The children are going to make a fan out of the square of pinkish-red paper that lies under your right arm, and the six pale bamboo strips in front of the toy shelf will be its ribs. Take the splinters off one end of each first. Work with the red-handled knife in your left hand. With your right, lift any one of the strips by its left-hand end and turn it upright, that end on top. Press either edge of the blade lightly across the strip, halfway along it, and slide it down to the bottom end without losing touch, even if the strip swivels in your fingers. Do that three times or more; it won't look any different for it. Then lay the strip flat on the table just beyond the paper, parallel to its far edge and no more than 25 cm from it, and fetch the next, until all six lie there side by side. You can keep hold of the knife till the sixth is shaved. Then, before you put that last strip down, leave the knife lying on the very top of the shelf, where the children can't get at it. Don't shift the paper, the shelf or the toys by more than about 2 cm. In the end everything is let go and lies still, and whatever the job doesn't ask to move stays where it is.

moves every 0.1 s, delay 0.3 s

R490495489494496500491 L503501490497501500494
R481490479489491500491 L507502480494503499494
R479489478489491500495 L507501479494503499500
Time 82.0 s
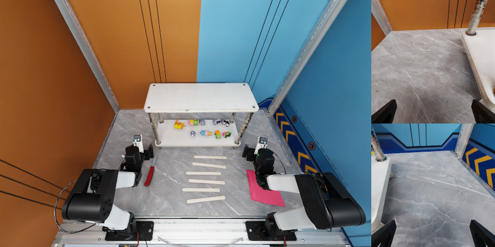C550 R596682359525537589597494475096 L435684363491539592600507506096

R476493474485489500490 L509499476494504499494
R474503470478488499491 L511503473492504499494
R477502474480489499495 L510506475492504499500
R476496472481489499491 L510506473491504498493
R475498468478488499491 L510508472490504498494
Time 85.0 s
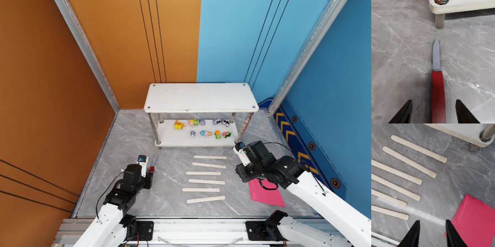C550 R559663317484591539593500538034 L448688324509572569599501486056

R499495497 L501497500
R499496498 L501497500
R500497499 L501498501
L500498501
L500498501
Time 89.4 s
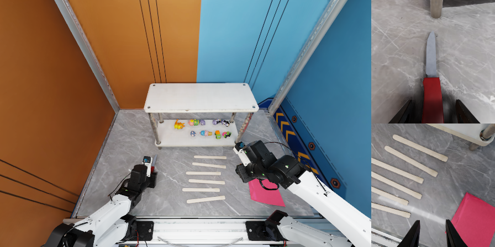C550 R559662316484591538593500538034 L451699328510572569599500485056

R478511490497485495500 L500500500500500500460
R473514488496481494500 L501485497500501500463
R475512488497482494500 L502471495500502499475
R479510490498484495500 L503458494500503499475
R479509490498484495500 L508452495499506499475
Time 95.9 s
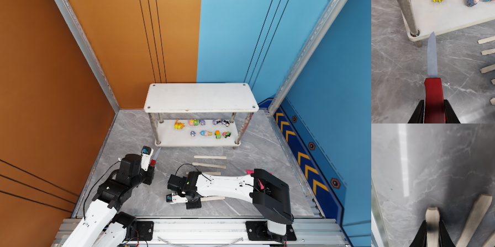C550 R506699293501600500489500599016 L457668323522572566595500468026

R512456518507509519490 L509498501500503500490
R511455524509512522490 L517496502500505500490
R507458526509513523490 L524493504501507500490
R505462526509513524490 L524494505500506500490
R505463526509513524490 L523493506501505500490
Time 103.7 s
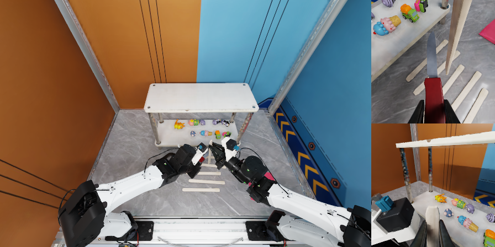C550 R525640337434499575575500566016 L514669330554570546564500423026

R501491500503500502490 L490468494497499503490
R501491500503500503490 L491462493497499503490
R501493500503500502490 L492469494
R501494500 L496486488498501502490
R501497500 L499502482497503503490
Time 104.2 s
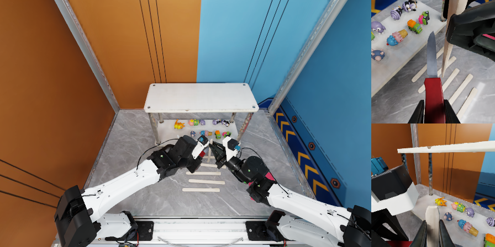C550 R525638337434495575575500566016 L514653330555570546564500423026

L500520483497503503490
L499532487
L499546487498502501490
L499540487497502501490
L502536489499503500490
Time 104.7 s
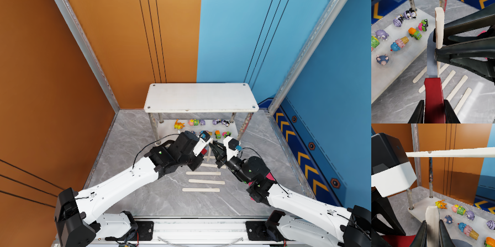C550 R525636337434494575575500566016 L515651329554570546564501423026

L507533493500503497490
L508543491500503498490
L506537491499503499490
L506538491499503499490
L506537493500503498490
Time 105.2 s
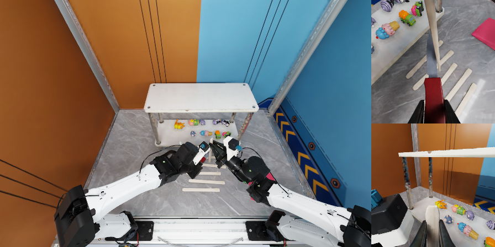C550 R525636337434493575575500566016 L515667326554572544562501422026

L506545492500503498490
L505537492499503499490
R500502500 L495510504500498498490
R500503500 L487483518502494497490
R500503500 L486477519502493497490
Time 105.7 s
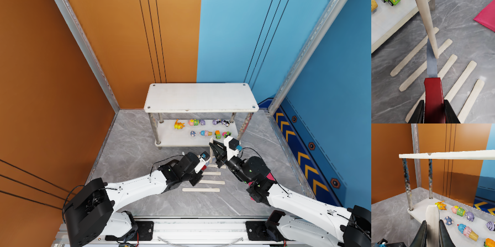C550 R525635337434492575575500566016 L517684322554574540559500419026

R500501500 L487465516502495497490
R500498500500500501490 L491458509501497498490
R500496500501500501490 L490453505
R500497500 L490465502
R500495500502500502490 L489469499
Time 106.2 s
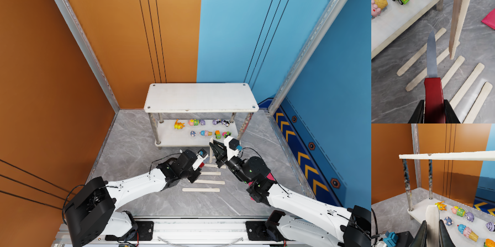C550 R525635336434492575575500566016 L515676328554571544563500422026

R500493500502500502490 L488471495497499504490
R500491500503500503490 L489463496498499504490
R500494500 L490468497
R500493500502500503490 L489467495
R500493500502500502490 L489469493498499503490
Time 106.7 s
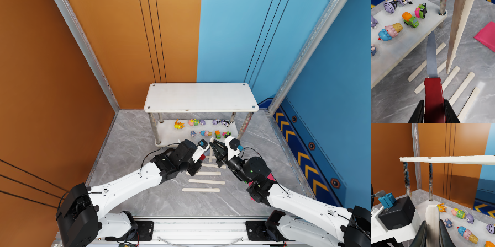C550 R525634336434489574575500566016 L515660330555571545563500423026

R500493500502500502490 L490461493498498503490
R500495500 L492470495
R500496500 L495487489498500503490
R500497500 L499505483497503504490
R500497500 L500523483497503504490
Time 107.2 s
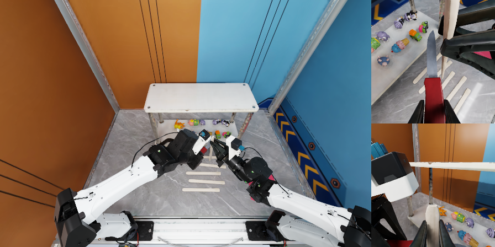C550 R525631336434486574575500566016 L515643330556568546563500423026

R500497500 L499535488498502502490
R500497500 L500549487497502502490
R500497500 L500540488497502502490
R500496500 L503533491499503499490
R500497500 L507532493501503497490
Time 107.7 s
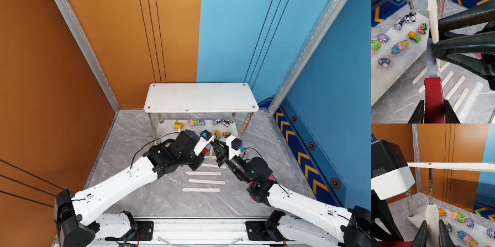C550 R525631336434486574575499566016 L515651327554572544562501422026

R500497500 L507543491500503497490
R500497500 L506533492500503498490
R500498500 L507533493500503498490
R500498500 L508535494501503498490
L508545492500503498490
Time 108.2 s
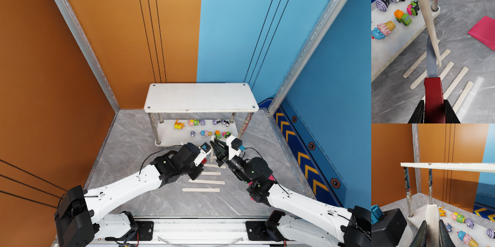C550 R526631336434486574575499566016 L516666323554573542560501420026

L505538492499503499490
L496512504500499499490
L487484518502494497490
L486478519502493497490
R500498500501500501490 L487465517502494497490
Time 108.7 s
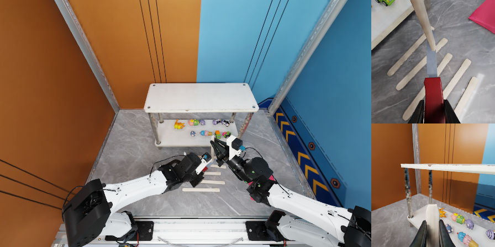C550 R526631336435485574575499566016 L518679321555574539558500418026

R500496500 L490457509501497498490
R500494500502500502490 L490452505
R500495500 L489465502
R500494499502500502490 L488468498
R500493499502500502490 L488470496497499504490
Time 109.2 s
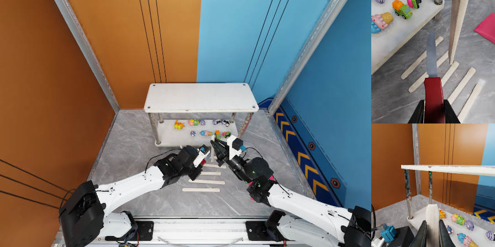C550 R526630336435483574575499566016 L516666328556570544562500422026

R500493499503500503490 L489462496498499503490
R500494499502500502490 L490470497
R500494499502500502490 L489472495498499503490
R500496500502500502490 L489472493497499504490
R500494499502500502490 L491461494498498503490
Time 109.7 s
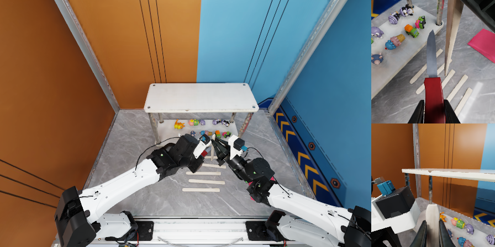C550 R526627336435479573575499566016 L516650329557569545562500422026

R500496500 L493472496498498502490
L496494490497500504490
L501513485495503506490
L502531485496503506490
L501541489497502504490
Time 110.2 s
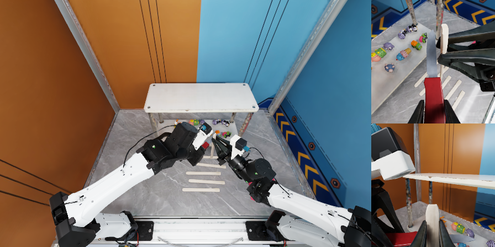C550 R526625335436476573575499566016 L516635328558567546562500422026

L502554488496503503490
L501542488497503502490
L504533490499503499490
L508529493501503496490
L508538490501504497490
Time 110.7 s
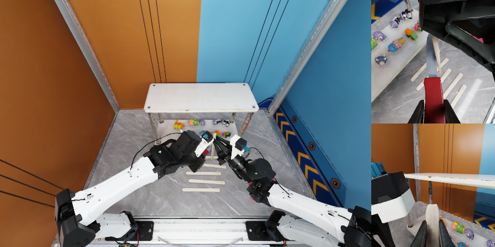C550 R526625335436476573575499566016 L516651325553574541561501421026

L506530490500503498490
L507530491500504497490
L509532491500504497490
L509539489500505498490
L508538488499505499490
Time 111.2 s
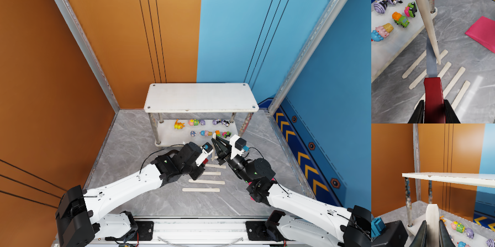C550 R526626336436477573575499566016 L517661323555573542560501420026

R500498499 L502522494499503499490
L497506501499500499490
R500504500 L494494507501497498490
R500505500 L491492509501496499490
R500505500 L491490509501496499490
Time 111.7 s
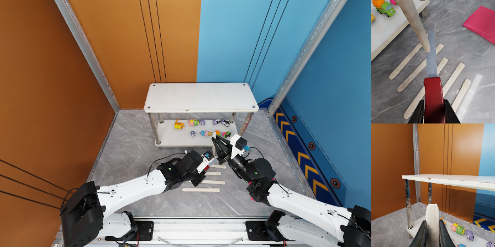C550 R526624336436475573575500566016 L519672320557573539556500417026

R500505500 L491489509501496499490
R500505500 L491487508501496499490
R500505500 L490487508501496499490
R500505500 L490488507501497499490
R500505500 L491489505501497499490
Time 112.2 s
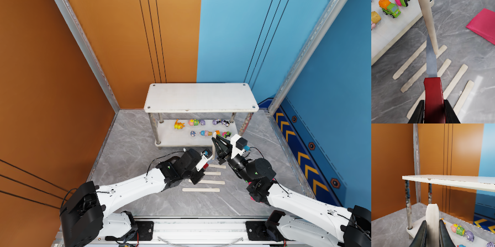C550 R526624336436475573575500566016 L518671323556573540559500419026

R500505500 L493491503
R500504500 L494492501
R500503500 L494492502
R500503499 L494492502
R500502499 L495492502
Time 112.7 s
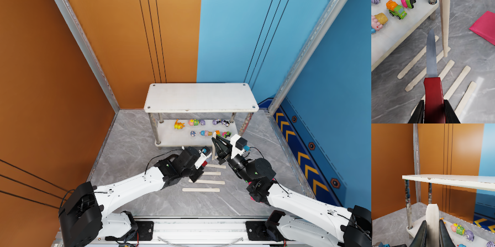C550 R526624336436475573575500566016 L517670324555573541560500420026

L496493502
L497496501
hold
hold
hold
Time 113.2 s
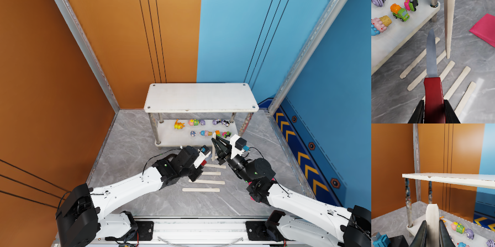C550 R526625336436476573575500566016 L516668325556571543561500421026

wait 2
R506506500498498496490 L485501500500495500490
R512512501496495492490 L470501500500491500490
R516516501494493489490 L459502499499488500490
R514520500492491486490 L452508498498485502490
R509526498490489484490 L451513498497484503490
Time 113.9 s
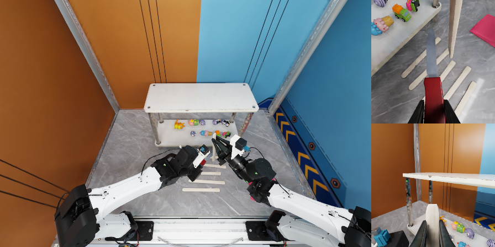C550 R528626336435478573575498566016 L513666325555570545563500422026

R508527497490488483490 L451517497496484504490
R508524497491488483490 L450517497496484503490
R508519496492487484490 L450516497496484503490
R508514496494487485490 L451516497496484503490
R509514495494487485490 L451516497496484503490
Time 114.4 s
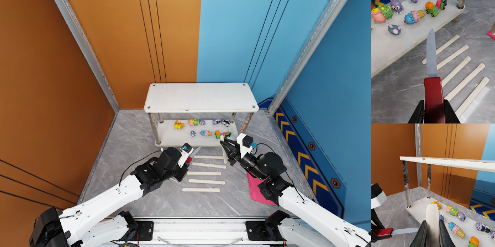C550 R537634337428497569569495572016 L495664325547569555576500435026

R510515495494487485490 L451517496496484504490
R510515495494487485490 L452518495495485504490
R511516495494486485490 L452517495495485503490
R511518495493486484490 L452518495495485503490
R512519494493487485490 L455518494495487503490
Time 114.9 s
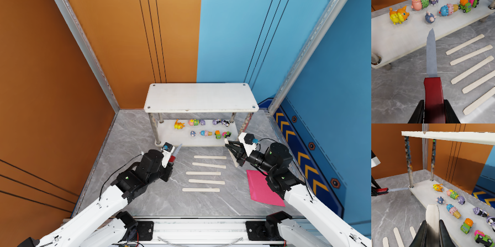C550 R544640337423516561561491579016 L476663326535568564588499453026

R512519493493486485490 L457518493494488503490
R513520492492486485490 L457518493494489503490
R513519493492487486490 L459518493494490502490
R516521491492486484490 L476519492494495502490
R520524491490484482490 L492518492494500501490
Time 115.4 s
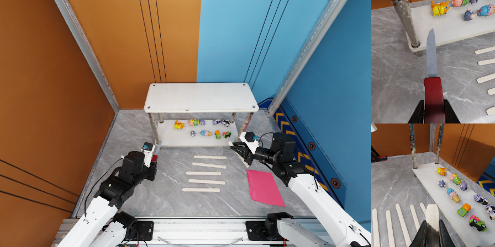C550 R551647338422536550550489586016 L456663327518568571597500475026

R524526491489483481490 L504518493494504501490
R526529489488483480490 L504516495495504501490
R527532486488483479490 L504516495495503501490
R529532485487483479490 L504515496495502500490
R531532487487483479490 L503513497496502500490
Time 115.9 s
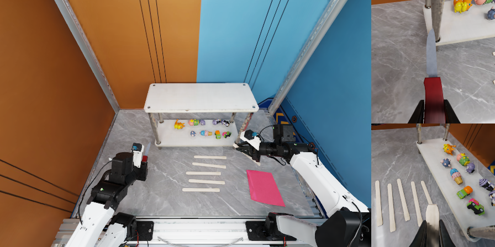C550 R561655340426558535536490593016 L449664326513569572598501482026

R534533487487484479490 L502507498
R535533487488486482490 L502503499
R536532488490488486490
R536531490491490489490
R535531492494492493490
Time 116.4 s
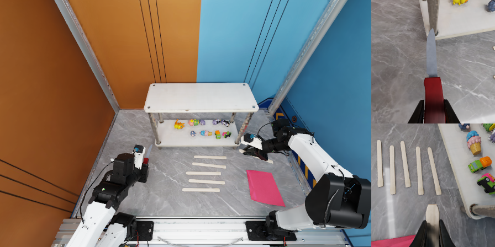C550 R573667340440579515519495598016 L449667325514571569598500480026

R532531494496493496490
R531532495497494499490
R520525494497495500490
R511531493496495501490
R506537493497496501490
